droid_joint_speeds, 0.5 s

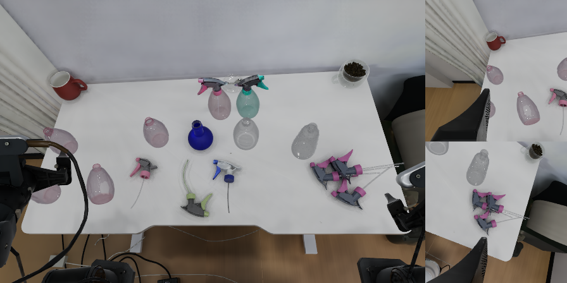R joints 2 29 -31 -7 59 -22, 157 -320 357, 61 -7 -79, 34 -88 34, 100. L joints 7 33 -33 24 39 -6, 214 383 419, 78 32 -53, 16 -93 -32, 100. Camera 2 -1 850, 47 9 -88, 0 -100 -10

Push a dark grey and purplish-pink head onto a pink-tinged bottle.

[-0.02, 0.38, -0.07, -0.06, -0.14, -0.28, 0.41, 0.14, 0.50, -0.08, 0.26, -0.54, -0.07, 0.00]
